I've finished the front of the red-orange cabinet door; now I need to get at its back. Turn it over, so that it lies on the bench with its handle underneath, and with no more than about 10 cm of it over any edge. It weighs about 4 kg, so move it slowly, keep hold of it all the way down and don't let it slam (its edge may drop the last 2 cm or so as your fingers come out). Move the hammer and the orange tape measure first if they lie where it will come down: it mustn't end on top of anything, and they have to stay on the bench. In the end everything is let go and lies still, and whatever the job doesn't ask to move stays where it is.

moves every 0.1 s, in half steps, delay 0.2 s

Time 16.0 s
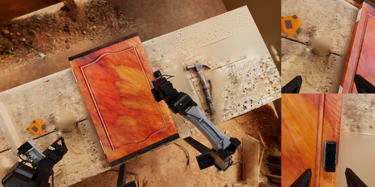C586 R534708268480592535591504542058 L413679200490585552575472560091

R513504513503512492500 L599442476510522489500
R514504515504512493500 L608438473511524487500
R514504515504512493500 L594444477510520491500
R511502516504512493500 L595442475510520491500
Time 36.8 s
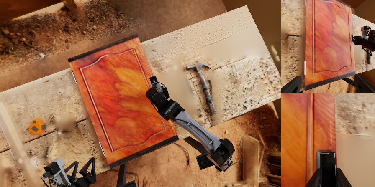C586 R533718268493584554594486532027 L453654192522574563582451529091

R561392482
R559392486
R556396491
R554398495506502502490
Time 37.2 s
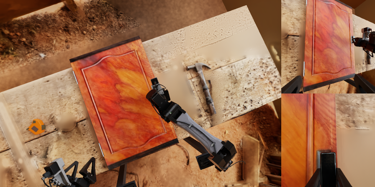C586 R534717265495585552594487531027 L453654192522574563582451529091

R551400498506502502490
R551402500506502502490
R550402502508500503490
R548402501508500503490
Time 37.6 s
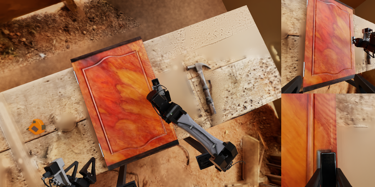C586 R535716264495586551594487530027 L453654192522574563582451529091

R544402500508500503490
R540404501508500503490
R535406503508498503490
R534408505509498503490
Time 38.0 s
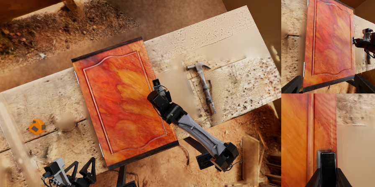C586 R536715263496586551595487530027 L453654192522574563582451529091

R532408506509498505490
R532410506509498505490
R532410506509498505490
R530410506509498505490
R528410505509498505490
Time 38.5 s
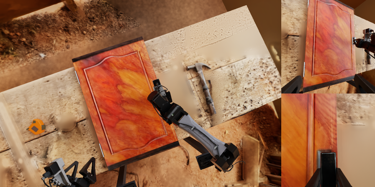C586 R536715262496586551595487530027 L453654192522574563582451529091

R527412507511498506490
R525412508511498506490
R522414510511498506490
R522416510511498506490
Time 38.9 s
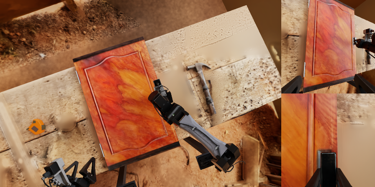C586 R537714262497587550595487530027 L453654192522574563582451529091

R520418511511498506490
R520418511511498506490
R520420511511498506490
R519420513511498506490
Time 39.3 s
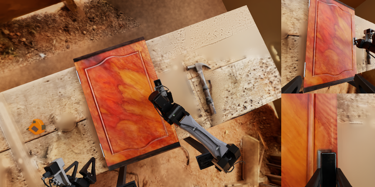C586 R538714262497587550595486530027 L453654192522574563582451529091

R517420512513498506490
R517422512513498506490
R517422512513498506490
R517422512513498506490
R517422512513498506490
R517422512513498506490
R517422512513498506490
R517422512513498506490
R517422512513498506490
R500500500500500500490
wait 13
R506498500
R513498498
R520494496
R527490496
R531484496
R534480499
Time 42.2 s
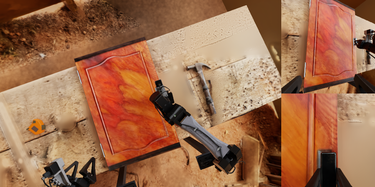C586 R539714261497587549595487529027 L453654192522574563582451529091

R537474502
R539472505500496500490
R542468506
R544468506
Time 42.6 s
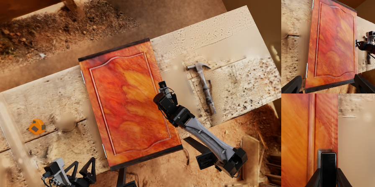C586 R544712259498587549595487528027 L453654192522574563582451529091

R500500500500500500490
R500500500
R485504506
R477510507
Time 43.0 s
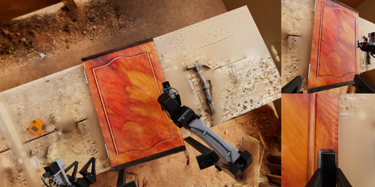C586 R547711258498588548595487528027 L453654192522574563582451529091

R477510507
R483508507
R487508508
R493504508
R499502510
R505498510
R513494511
R521488511
R530484512
R537478515
R543474517500498500490
R545472517
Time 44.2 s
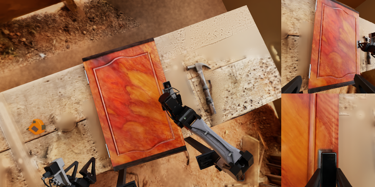C586 R549710258498588548595487528027 L453654192522574563582451529091

R545472517
R543474517499498502490
R539476517
R536478518
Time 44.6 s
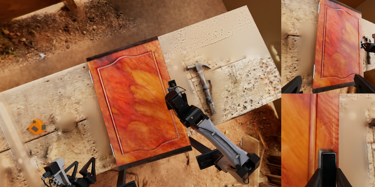C586 R554707259498588547595487529027 L453654192522574563582451529091

R534478518
R533480520501496504490
R500500500500500500490
R500500500
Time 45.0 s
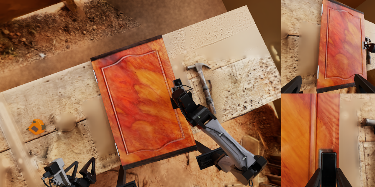C586 R559704260498589546595487529027 L453654192522574563582451529091

R487504500
R477510499
R469512498
R461516495
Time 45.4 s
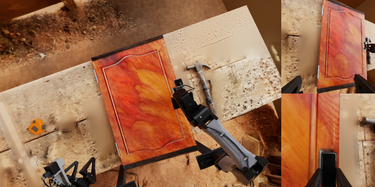C586 R560703260498589545595488529027 L453654192522574563582451529091

R468516500
R475516500
R480514502
R486512504
R492512506
R499510508
R504508508
R511506510502498501490
R519504513
R526500517
R531496521
R533492526506496500490
R535492529506496500490
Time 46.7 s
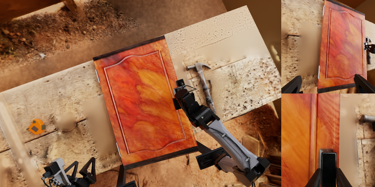C586 R563704259497589545595488529027 L453654192522574563582451529091

R536490531509496499490
R532490536509496499490
R532490538509496499490
R529490539510496501490
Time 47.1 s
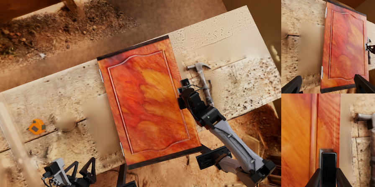C586 R568703259497590544595489529027 L453654192522574563582451529091

R531492540510496501490
R533492541510496501490
R532492544510496501490
R529492546512496502490
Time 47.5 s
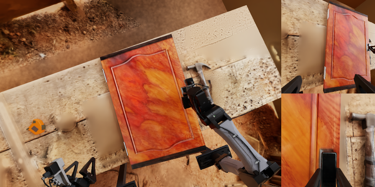C586 R573702260496590544595489529027 L453654192522574563582451529091

R528492548512496502490
R528494548512496502490
R528492549514496503490
R529494552514496503490
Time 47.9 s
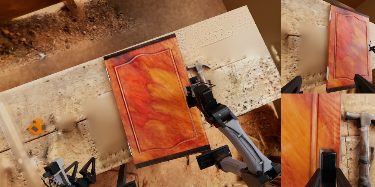C586 R578701261496590543595490530027 L453654192522574563582451529091

R529492552516496503490
R528492556516496503490
R527490558516496503490
R526490560518496504490
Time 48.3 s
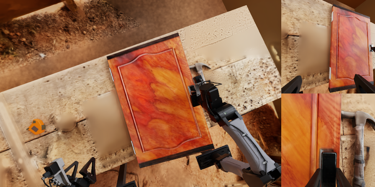C586 R583701262495591542595491530027 L453654192522574563582451529091

R526490560518496504490
R528488562520496504490
R529488565520496504490
R528486566520496504490
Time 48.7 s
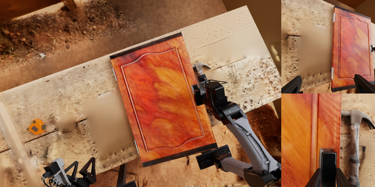C586 R587701263495591541595492531026 L453654192522574563582451529091

R528486568521496505490
R528484568521496505490
R527484570521496505490
R523496563517496506485
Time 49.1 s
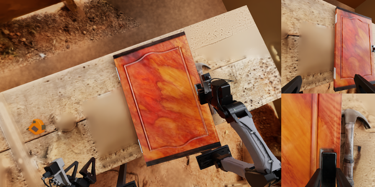C586 R592700265494591542595492531021 L453654192522574563582451529091

R500608519475486500500
R475726494436478495500
R500500500500500500500
R500500500500500500500
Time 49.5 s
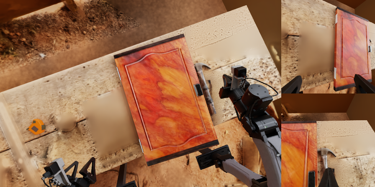C586 R602664277495563577597485518000 L453654192522574563582451529091

R491516503
R472594526474490502500
R454706556442484495500
R443768569424480493500
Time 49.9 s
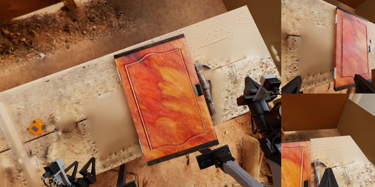C586 R609635270501538592598483506000 L453654192522574563582451529091

R442770567422480493500
R441764562424478493500
R443754557426480494500
R448730548434480495500
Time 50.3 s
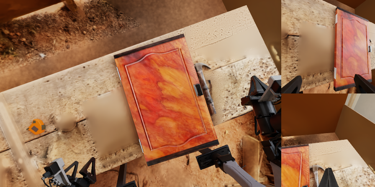C586 R610634271502537593598483505000 L453654192522574563582451529091

R455686540446482499500
R463642534458486499500
R470604532470490501500
R480582529477494499500
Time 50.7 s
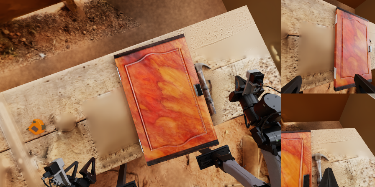C586 R607653274499554584598482512000 L453654192522574563582451529091

R486562523484496499500
R492542518490498499500
R496524511
R497510508
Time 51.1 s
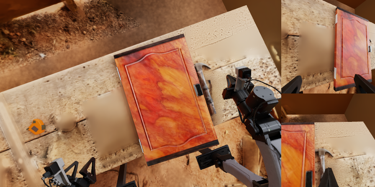C586 R604662277496562578597484517000 L453654192522574563582451529091

R498502506
R501500504
R501500504
R503496503
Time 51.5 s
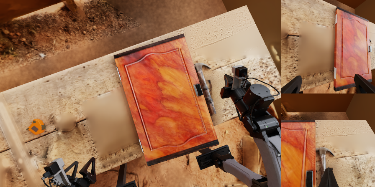C586 R603665277496564577597484518000 L453654192522574563582451529091

R503496503
R503496503
R500506500498502499514
R497514497496500499507
R491538489487500500510
R486560478479498499500
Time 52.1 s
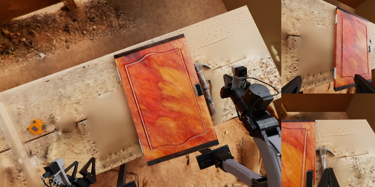C586 R603665277496564577597484519005 L453654192522574563582451529091

R483586469471498499520
R482606460463498498516
R485604457462498500508
R486602455462498500515
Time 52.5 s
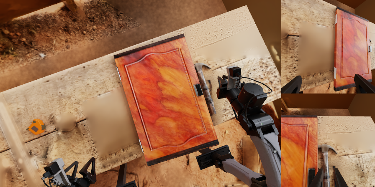C586 R601670277495567574597485521019 L453654192522574563582451529091

R486596455464498501515
R485590457466498501508
R488574460472498501500
R491564463474498502510
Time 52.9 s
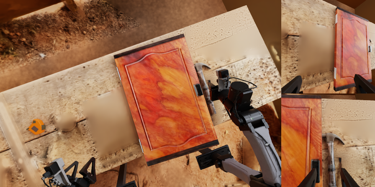C586 R598684272495578562596487525042 L453654192522574563582451529091

R493554466476500502510
R492550468476500502506
R493550466477500501500
R494546466478500501500
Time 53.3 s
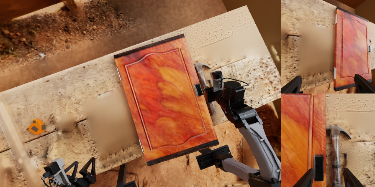C586 R597691270494583556596489527051 L453654192522574563582451529091

R496540469481500500500
R498540470483500501500
R498540470481500500500
R498540468481500500500
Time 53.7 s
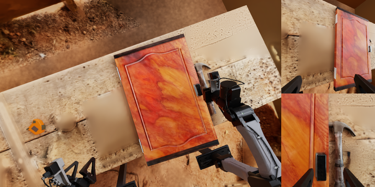C586 R596695269494585552596490528052 L453654192522574563582451529091

R497536472483500501500
R499530472485500501500
R501526473485500501500
R501524473485502501500
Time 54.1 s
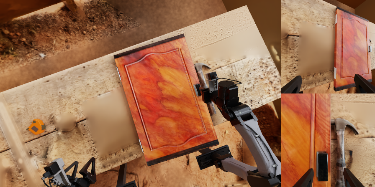C586 R595697268493587550595491529052 L453654192522574563582451529091

R502524475487502500500
R502524475487502500500
R501520477487500500500
R501514484492500499500
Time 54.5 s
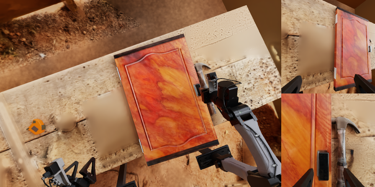C586 R595698267493587548595492529052 L453654192522574563582451529091

R501506492
R501502496
hold
hold
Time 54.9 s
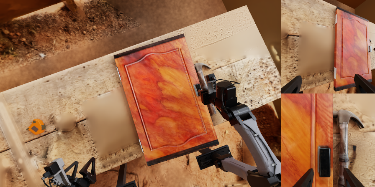C586 R595701265493589544596493529052 L453654192522574563582451529091

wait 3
R499504502
R499512504
R496528505
R494540511
R492546518507500498500
R489548526509500499500
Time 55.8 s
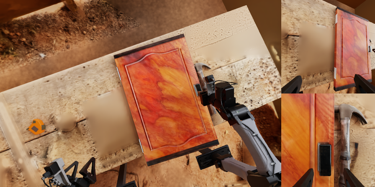C586 R596704263494591541595493529052 L453654192522574563582451529091

R489538532511502499500
R492528535513502500500
R495514534514502503500
R498508531512502502500
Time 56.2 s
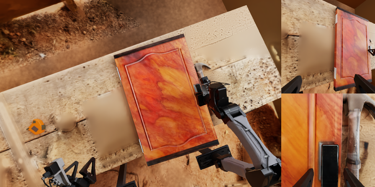C586 R594713262494592539595493530052 L453654192522574563582451529091

R500508525509502499500
R502508520507502498500
R502508518505502497500
R503508516
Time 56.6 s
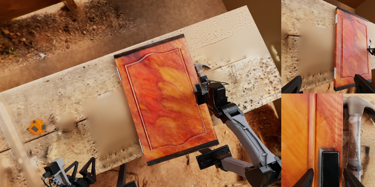C586 R594714264493590542595493530052 L453654192522574563582451529091

R504510514505502497460
R504508514505502497460
R506508513503502497466
R499510508503500499474
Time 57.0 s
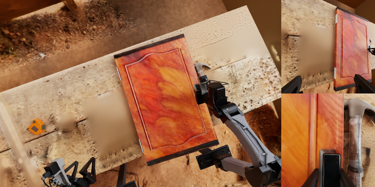C586 R594714265493590543595493529030 L453654192522574563582451529091

R500510506503500499474
R499510508503500499474
R499506508
R497502508
R497492509
R496482511
R494470511505500497490
R494460513506498496490
R491448514506498496490
R490436516506498496490
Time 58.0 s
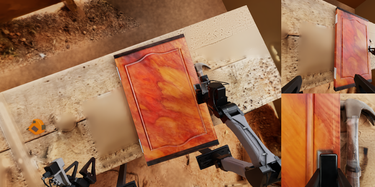C586 R594714265494590544596492529026 L453654192522574563582451529091

R489426515510498495490
R488414517512498496490
R485402518516498497490
R485392520518498496490
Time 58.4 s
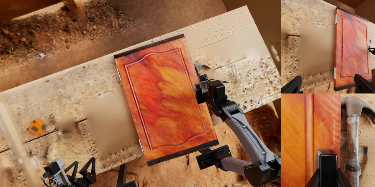C586 R594714265496591541595492529026 L453654192522574563582451529091

R482380521520498496490
R482368523522498497490
R479360525526496498490
R481358525527496501490
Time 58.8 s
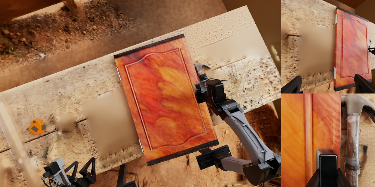C586 R594714265498593537595490529026 L453654192522574563582451529091

R480360527531496502490
R482360530532494505490
R482362530532494505490
R481362532532494505490
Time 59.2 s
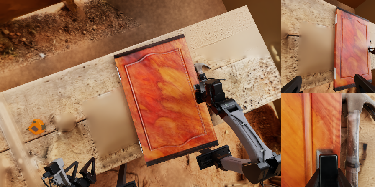C586 R594713264500594535595489528026 L453654192522574563582451529091

R481362532532494505490
R481356532532494505490
R483360532534494507490
R482368534533494509490
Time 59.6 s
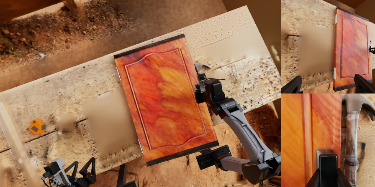C586 R594712264502594535595488528026 L453654192522574563582451529091

R484376535532494511490
R484380535532494513490
R486384535533494513490
R486386535533494513490
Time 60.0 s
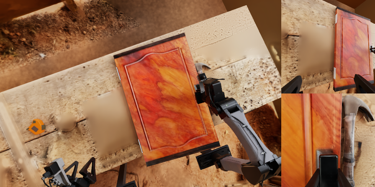C586 R593709264505594535595484528026 L453654192522574563582451529091

R486386535533494515490
R486386535533494515490
R486388535533494515490
R488394536532494513490
R488396536533494513490
